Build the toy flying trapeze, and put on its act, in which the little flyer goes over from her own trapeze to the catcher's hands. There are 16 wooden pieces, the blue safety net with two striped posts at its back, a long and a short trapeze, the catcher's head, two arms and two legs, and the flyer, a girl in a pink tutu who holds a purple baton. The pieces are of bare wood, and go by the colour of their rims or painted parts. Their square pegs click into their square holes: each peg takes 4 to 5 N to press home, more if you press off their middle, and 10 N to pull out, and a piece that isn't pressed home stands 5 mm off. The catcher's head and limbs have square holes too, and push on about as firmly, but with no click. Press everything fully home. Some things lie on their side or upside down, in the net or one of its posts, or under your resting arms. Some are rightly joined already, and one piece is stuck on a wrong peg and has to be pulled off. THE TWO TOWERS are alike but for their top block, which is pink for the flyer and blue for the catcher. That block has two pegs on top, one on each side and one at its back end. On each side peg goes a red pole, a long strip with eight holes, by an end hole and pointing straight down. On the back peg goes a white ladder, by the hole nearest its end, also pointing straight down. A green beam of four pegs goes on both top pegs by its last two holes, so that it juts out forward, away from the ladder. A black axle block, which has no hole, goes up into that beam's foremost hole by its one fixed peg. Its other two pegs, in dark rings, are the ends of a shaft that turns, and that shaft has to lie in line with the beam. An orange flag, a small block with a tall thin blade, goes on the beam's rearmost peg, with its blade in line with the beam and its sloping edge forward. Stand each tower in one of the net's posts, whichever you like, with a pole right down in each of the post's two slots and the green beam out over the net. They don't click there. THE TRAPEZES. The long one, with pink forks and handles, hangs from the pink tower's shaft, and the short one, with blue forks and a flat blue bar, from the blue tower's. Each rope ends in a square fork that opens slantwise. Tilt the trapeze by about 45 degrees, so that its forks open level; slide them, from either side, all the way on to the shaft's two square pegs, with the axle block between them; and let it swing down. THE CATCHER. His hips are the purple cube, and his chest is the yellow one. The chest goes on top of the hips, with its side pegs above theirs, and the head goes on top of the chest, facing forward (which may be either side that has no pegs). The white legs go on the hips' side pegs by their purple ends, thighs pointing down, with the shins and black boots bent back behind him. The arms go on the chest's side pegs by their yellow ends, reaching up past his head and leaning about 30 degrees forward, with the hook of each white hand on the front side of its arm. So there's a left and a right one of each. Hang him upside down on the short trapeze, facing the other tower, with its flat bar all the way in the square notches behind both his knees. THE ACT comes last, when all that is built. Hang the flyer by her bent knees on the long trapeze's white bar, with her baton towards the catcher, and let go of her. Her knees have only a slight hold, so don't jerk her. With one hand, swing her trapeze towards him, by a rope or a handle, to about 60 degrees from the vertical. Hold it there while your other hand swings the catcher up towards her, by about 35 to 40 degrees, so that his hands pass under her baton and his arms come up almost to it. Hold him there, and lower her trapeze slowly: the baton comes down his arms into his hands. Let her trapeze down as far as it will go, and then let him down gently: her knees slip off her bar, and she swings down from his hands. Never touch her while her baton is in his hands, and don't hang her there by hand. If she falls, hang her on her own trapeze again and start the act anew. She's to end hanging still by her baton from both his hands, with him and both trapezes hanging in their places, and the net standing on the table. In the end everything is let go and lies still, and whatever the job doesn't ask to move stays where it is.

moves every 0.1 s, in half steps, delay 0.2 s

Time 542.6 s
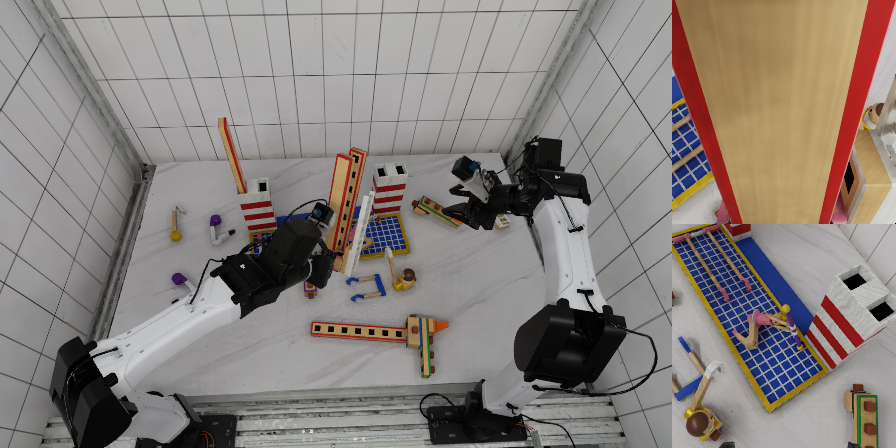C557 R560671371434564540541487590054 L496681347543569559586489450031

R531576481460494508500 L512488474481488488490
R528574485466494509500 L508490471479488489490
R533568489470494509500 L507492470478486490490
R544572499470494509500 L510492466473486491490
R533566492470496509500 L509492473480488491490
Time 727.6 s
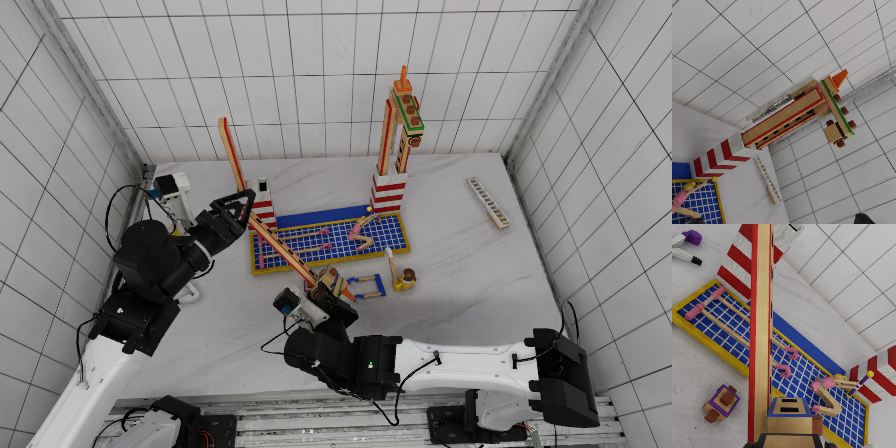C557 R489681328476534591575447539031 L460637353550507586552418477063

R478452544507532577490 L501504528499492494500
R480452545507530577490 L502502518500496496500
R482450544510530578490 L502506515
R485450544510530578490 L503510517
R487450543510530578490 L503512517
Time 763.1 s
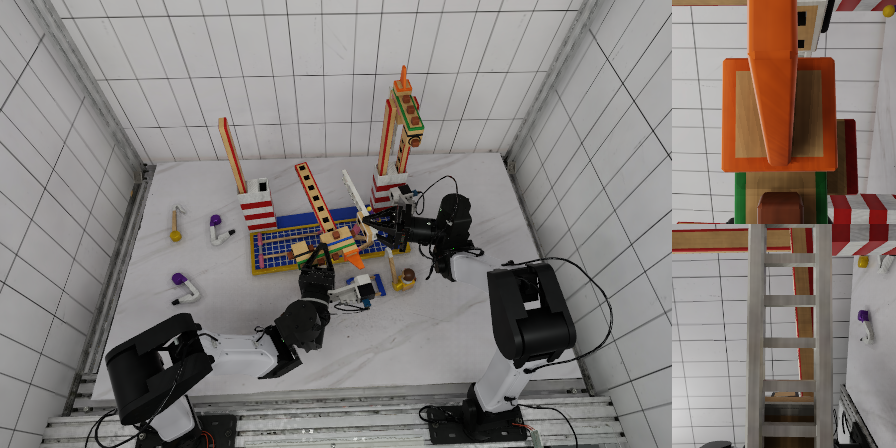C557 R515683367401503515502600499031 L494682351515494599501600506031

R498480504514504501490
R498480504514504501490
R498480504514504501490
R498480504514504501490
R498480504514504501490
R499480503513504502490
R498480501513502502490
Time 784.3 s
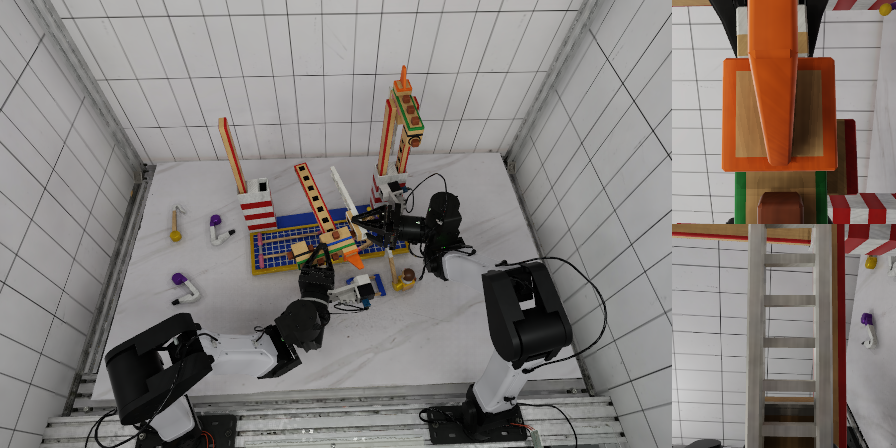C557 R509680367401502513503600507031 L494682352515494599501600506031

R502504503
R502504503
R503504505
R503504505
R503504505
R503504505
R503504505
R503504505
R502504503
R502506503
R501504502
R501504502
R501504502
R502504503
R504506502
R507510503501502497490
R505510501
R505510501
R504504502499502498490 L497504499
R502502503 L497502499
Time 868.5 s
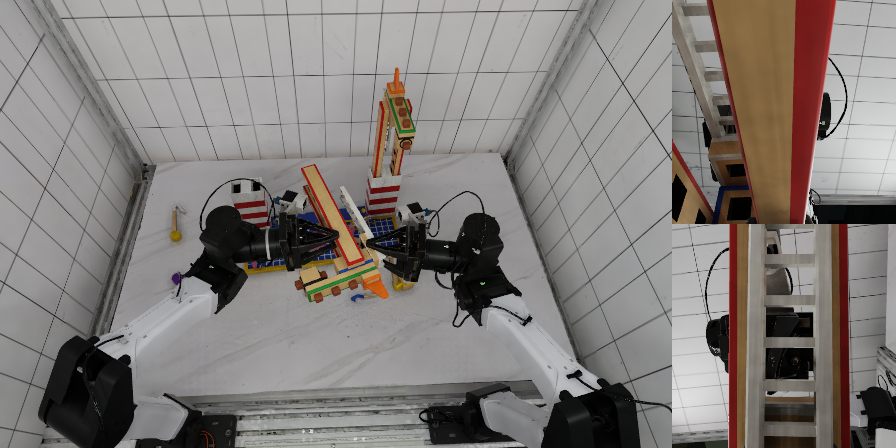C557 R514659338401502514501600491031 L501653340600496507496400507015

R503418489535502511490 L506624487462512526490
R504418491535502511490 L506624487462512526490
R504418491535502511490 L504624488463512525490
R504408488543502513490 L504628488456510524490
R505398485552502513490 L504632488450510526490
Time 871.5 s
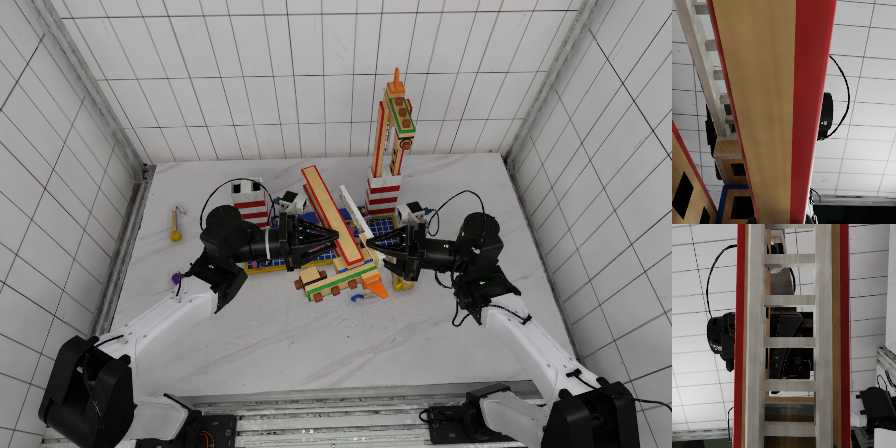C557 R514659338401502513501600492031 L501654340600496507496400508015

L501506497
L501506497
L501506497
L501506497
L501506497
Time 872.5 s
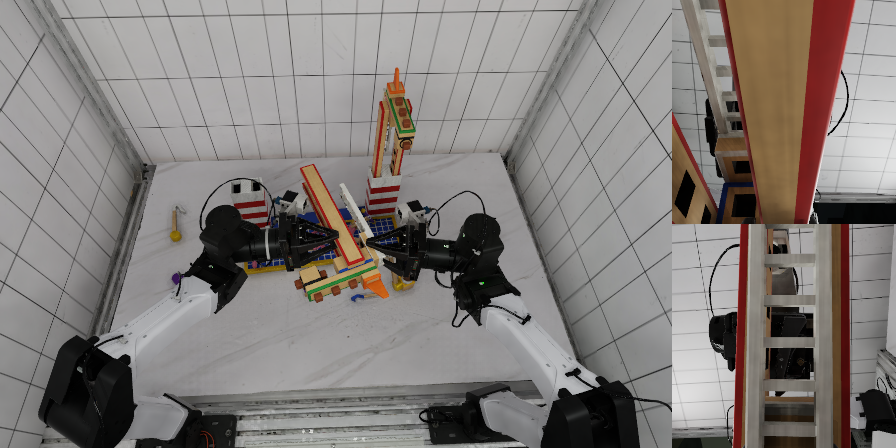C557 R514657339401500514500600496031 L501654339600497503497400508037

R500510496493498497490 L498498513502492499500
R500510496493498497490 L500498512502492499500
R499510498493498497490 L486500511502492499500
R499510498493498497490 L470500512502492499500
R499510498493498497490 L442502509503492498500
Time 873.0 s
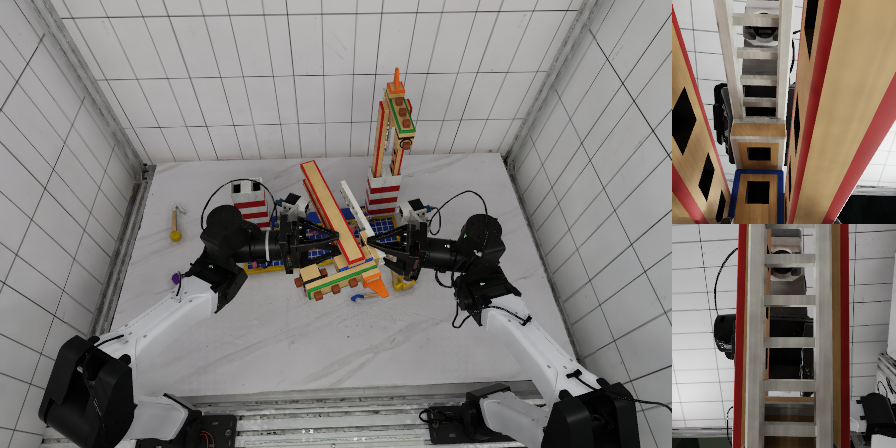C557 R514657338401500514500600496031 L501654338600497502497400509037

R499506498 L418498508503490498500
R499504498 L414494508503490498500
R498504497 L426478505523490495500
R498504497 L437470501540490497500
R498504497 L454470505555488497500
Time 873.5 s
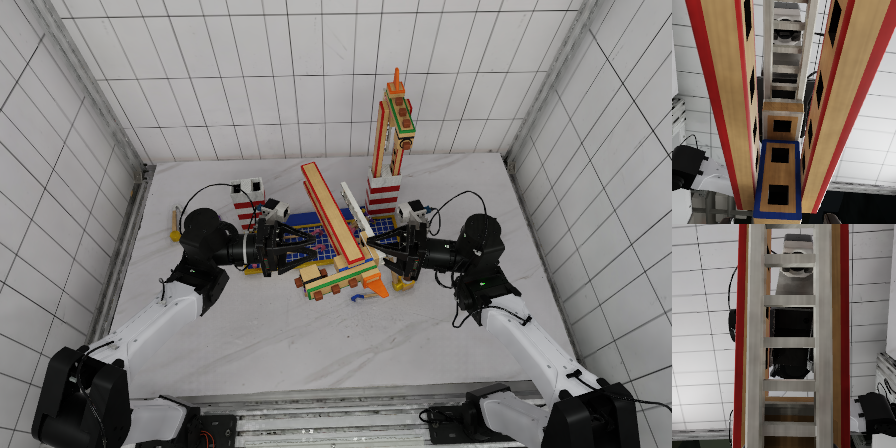C557 R514658339401501514500600494031 L488658339600499503499401512037

R498504497 L467470508564486498500
R500504496 L480470513570486499500
R500504496 L484472517572484498500
R500504496 L485472521573482500500
R498504497 L486470523573482500500
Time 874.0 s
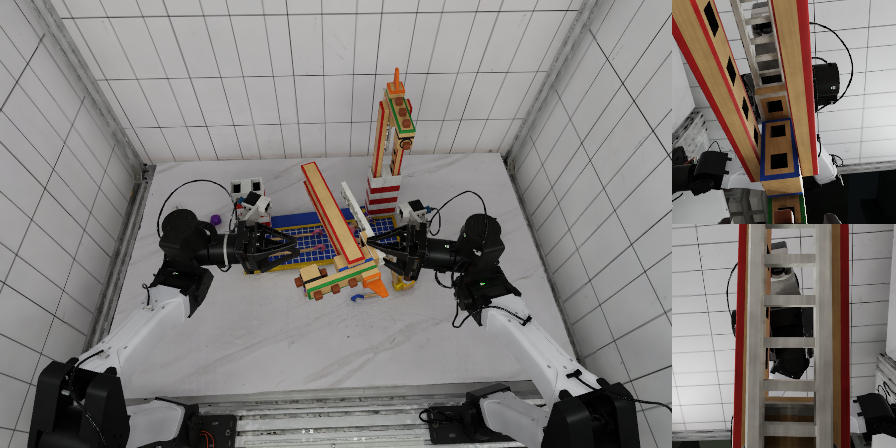C557 R514658339401501515500600494031 L482657338600499503500402481037

R498504497 L486468523574480499500
L487466524574480499500
L488464526575480501500
L486462527575478501500
L487462529575478501500
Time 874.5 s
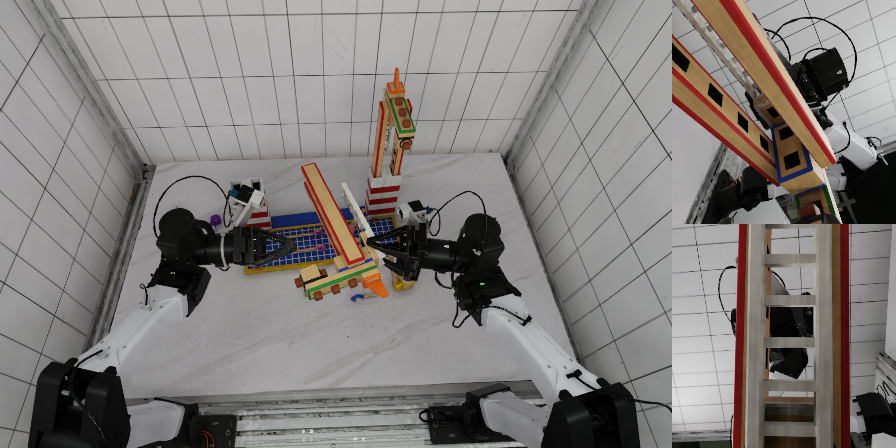C557 R514659339401502515501600493031 L481658339600500504502414449037

L487460529575478501500
L488458531577478502500
L487458532577478502500
R492492495505500501490 L485458533575476504500
R486488492508500502490 L486460534575476504500
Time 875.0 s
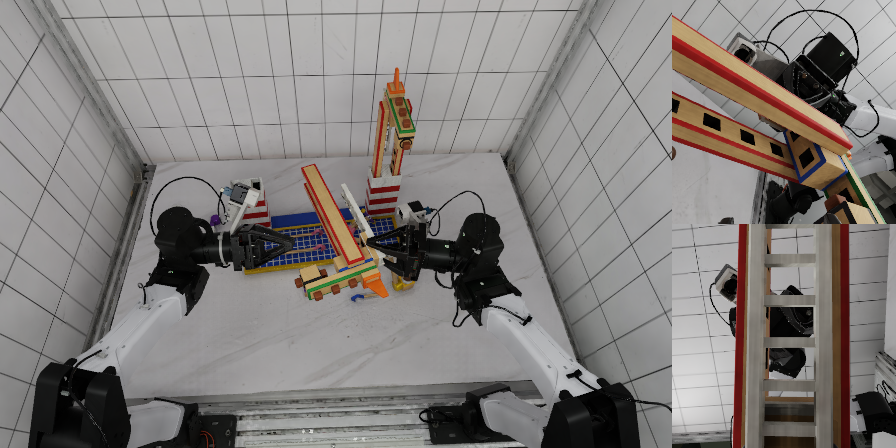C557 R514658339401502515501600493031 L480657340600500506505438422037

R468474487516502507490 L486462534573476505500
R453460480524504509490 L486460534575476504500
R449452477529506513490 L485462533573476505500
R456450482528510516490 L485464533573476505500
R473458493524512513490 L484462535573476505500
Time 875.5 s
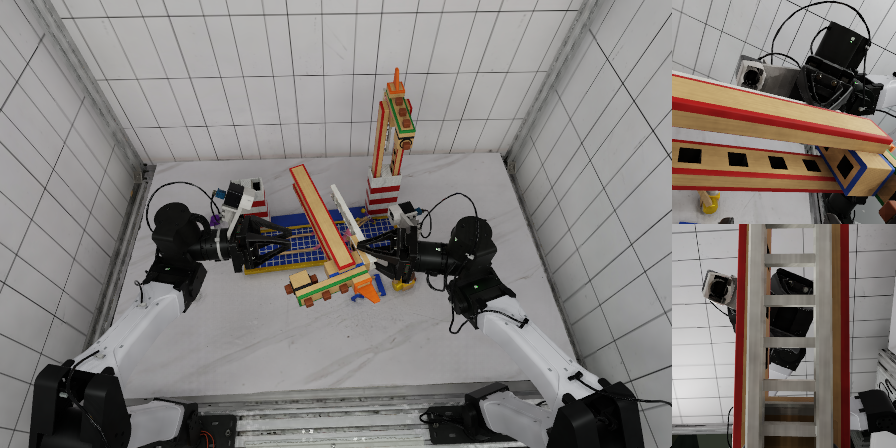C557 R506655333401499511499600501031 L479656342600500509509469405037

R482468502519514512490 L484462535573476505500
R493480507512512509490 L484462535574476506500
R498484508510510508490 L484464535572476507500
R501488506509508506490 L481464535572476507500
R500492504508506505490 L481466535572476507500
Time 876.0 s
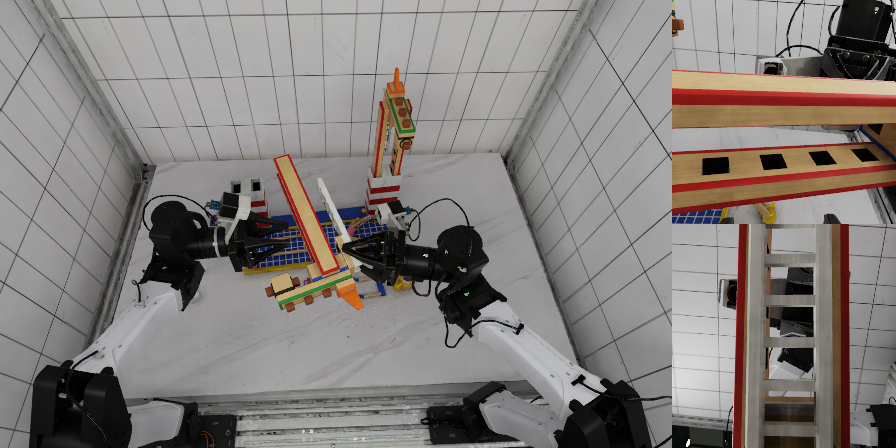C557 R503651332401494514495600508031 L477655344599500512512504401037

R500494504505506504490 L481468535571476508500
R501494502505504504490 L481468535571476508500
R501494502505504504490 L480466536571476508500
R501494502505504504490 L480468536569476509500
R501494502505504504490 L480468536569476509500
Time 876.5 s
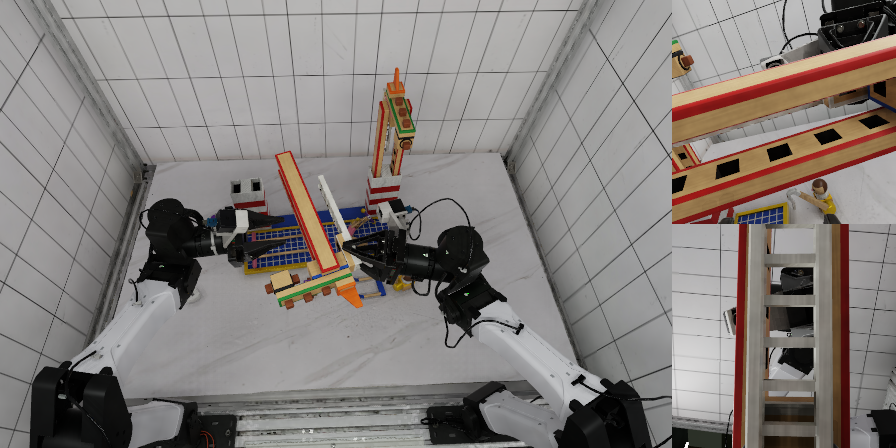C557 R503651333401494514495600508031 L476655345599500515514536408037

R501494502505504504490 L480468536570476511500
R501494502505504504490 L480470536570476511500
R501494502505504504490 L480470536568476512500
R501496502505504504490 L480472536568476512500
L478472537567476513500
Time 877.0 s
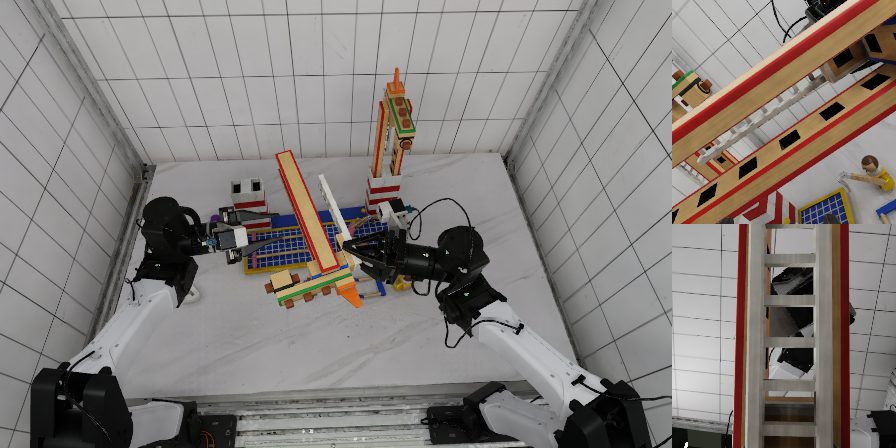C557 R503650333401493515494599510031 L474654347598500519513567427037

R500504500 L478472537567476513500
R500510500 L478472537567478513500
R500512500 L479474539567478513500
R499510498 L479476539565478514500
R499506498 L480478540565478514500
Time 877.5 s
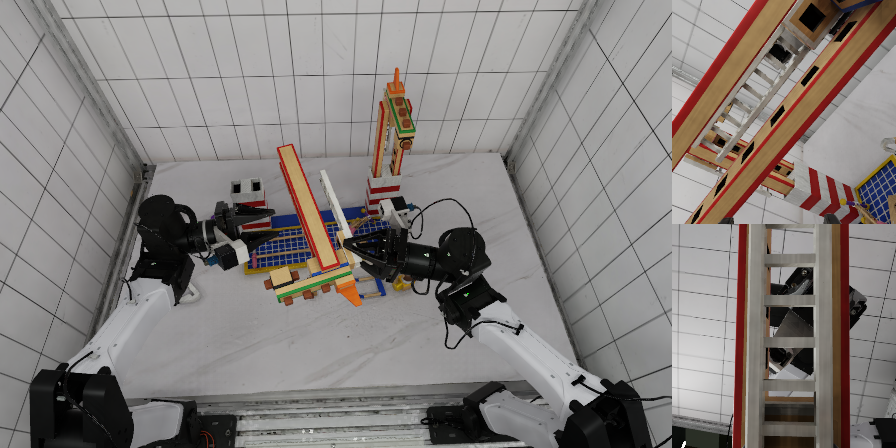C557 R503649333402491516493599512031 L471654349598500522509591459037

R499506498 L481480542563476515500
R500506500 L482482544563476515500
R500506500 L483482545562476516500
R500508500 L489482547555478513500
R500508500 L493482546549478512500
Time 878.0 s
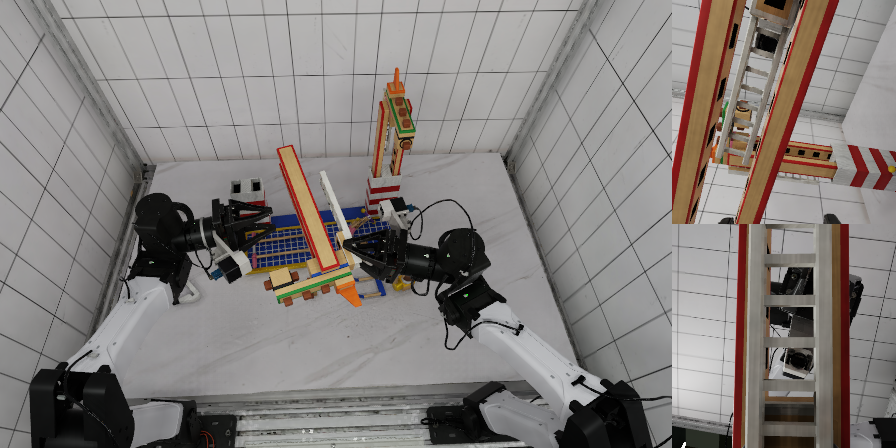C557 R503649333402491516493599512031 L471654351597501525501600492037

R500506500 L493482542536478509500
R500508500 L499480536528480504500
R500508500 L503478536521482504500
R500508500 L505478535517482501500
R500506500 L504478533514484501500
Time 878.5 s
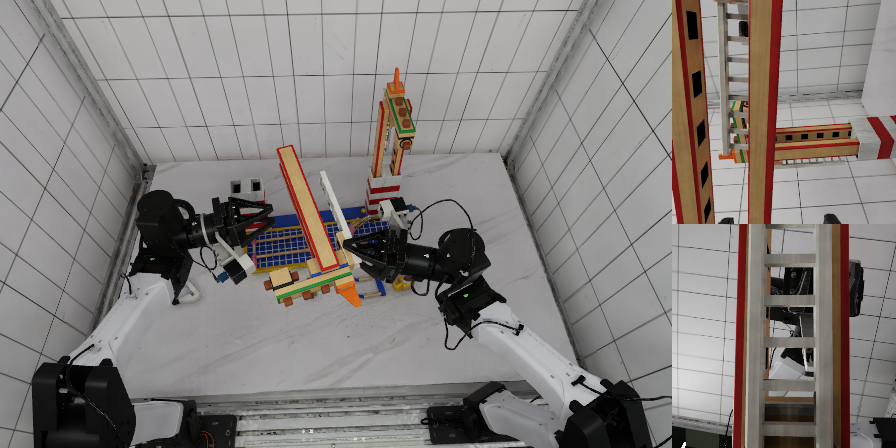C557 R503649333402491516493599512031 L471654354596501528497600508037

R500508500 L499478529512484500500
R500506500 L496476528509484499500
R500506500 L495476526509484499500
R500504500 L495476526508484498500
R500504500 L497478525506484499500
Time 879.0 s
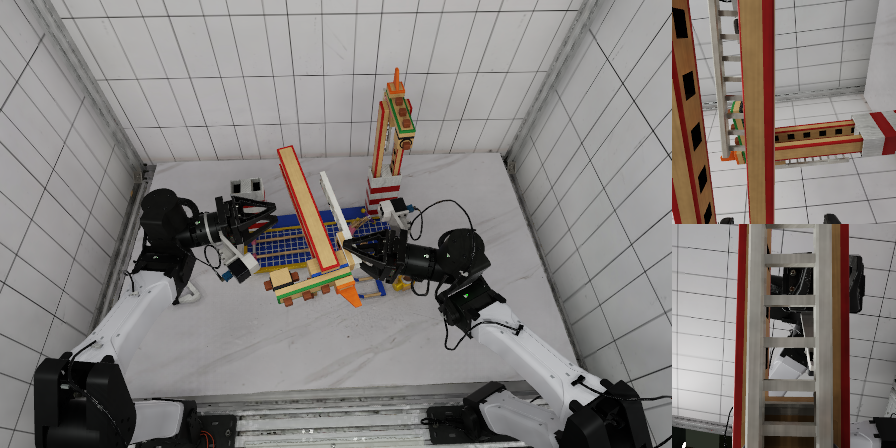C557 R503649333402491516493599512031 L471654355596501528496599510037

R500504500 L497478525506484499500
R500504500 L496478524506484499500
R500504500 L496478524506484499500
R500504500 L496478524506486499500
R500504500 L496478524506486499500
L496478524506486499500
L494478525506484499500
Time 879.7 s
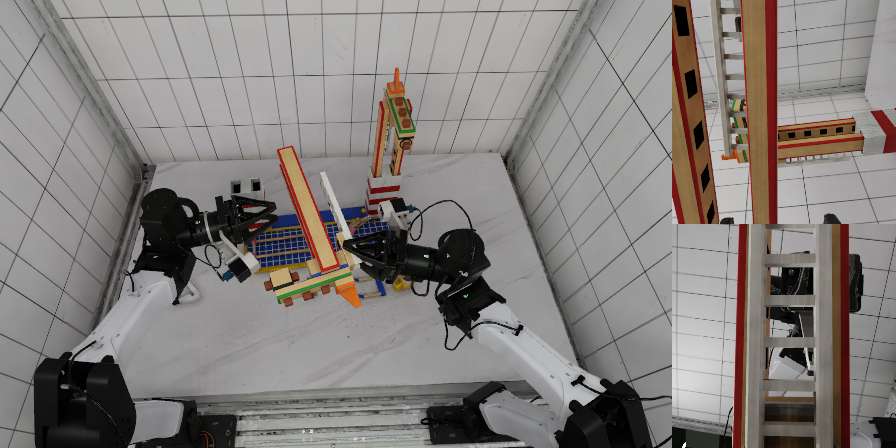C557 R503650333402491516493599512031 L472654355596501528496599510037

L494478525506484499500
L495482522506486499500
L497484518506488499500
L497484518506488499500
L497484518506490499500
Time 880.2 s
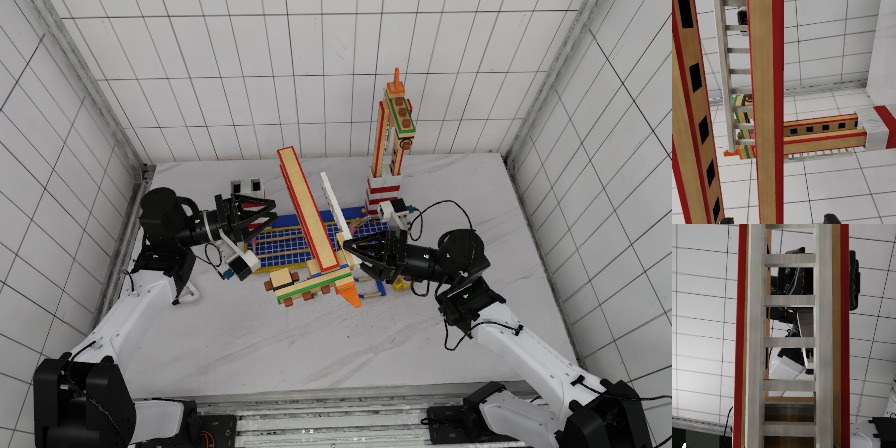C557 R503650333402491516493599511031 L471654356595501530496599511037

L496484516506490499500
L496484516506490499500
L496484516506488499500
L496484516506488499500
L496484516506490499500
L496484516506490499500
L496484516506490499500
L496474524510486496500
L494462529514482496500
L493464527511482495500
L494468525510484496500
L496482516505488497500
L496488512501492497500
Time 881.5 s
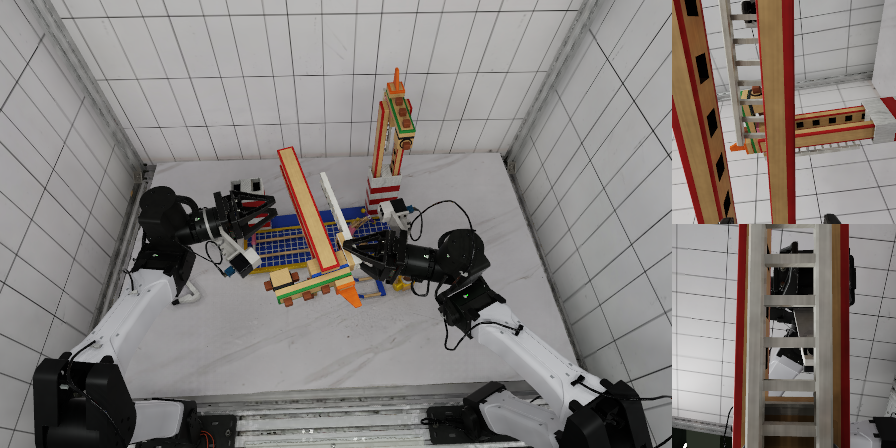C557 R503650333402491516493599511031 L471652357595499532496599514037

L498494508499494498500
L497500507497494499500
L498500508497494499500
L498500508497494499500
L498498508499494498500
L496496509500494500500
L496496509500492500500
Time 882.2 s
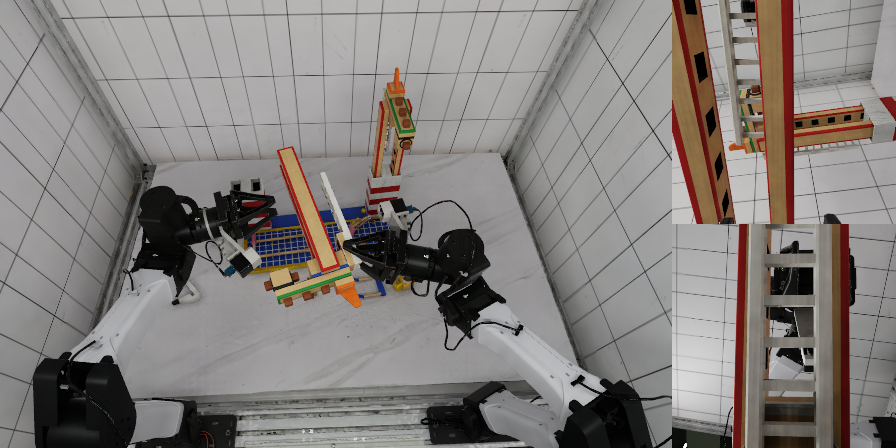C557 R503650333402491516493599511031 L471652357595500532496599513037

L497496511500492500500
L497494511502492499500
L497492511502492499500
L497492511502492499500
L497492511502492499500
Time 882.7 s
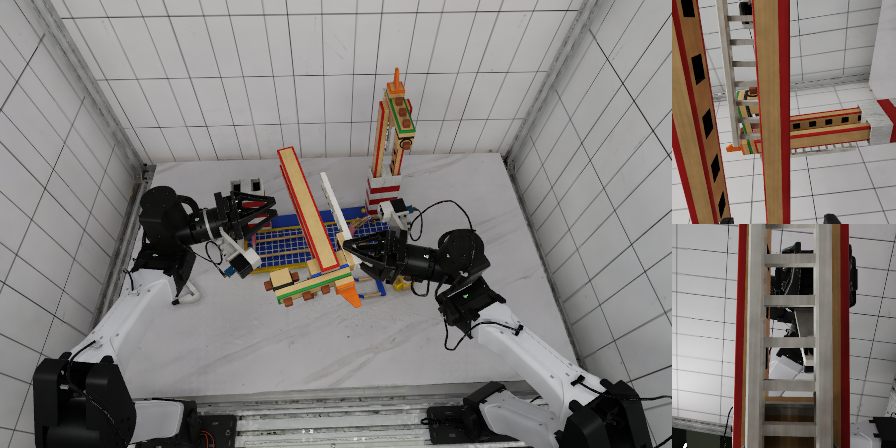C557 R503650333402491516493599511031 L471653357595500532495599512037

L497492511502492499500
L497492511502492499500
L496492509502492499500
L496492509502494499500
L497494507
L498492504
L498492504
L498492504
L498492504
L498492504
L499494503
L499492503
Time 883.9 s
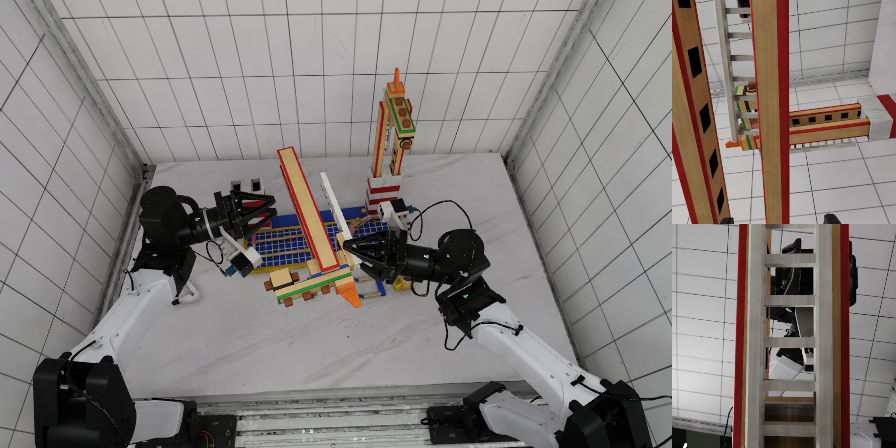C557 R503650333402491516493599511031 L471653358594500534495599512037

L498494501
L500494500
L500494500
L500494500
L500494500
L500494500
L500494500
L500496500
hold
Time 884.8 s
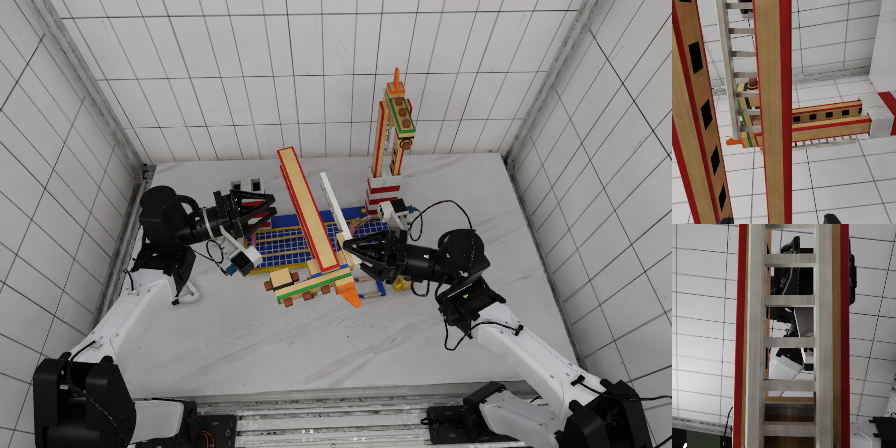C557 R503650333402491516493599511031 L471652358594500534495599512037

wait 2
L507498503
L515498505
L521498508
L521502511499500498500
L517508513
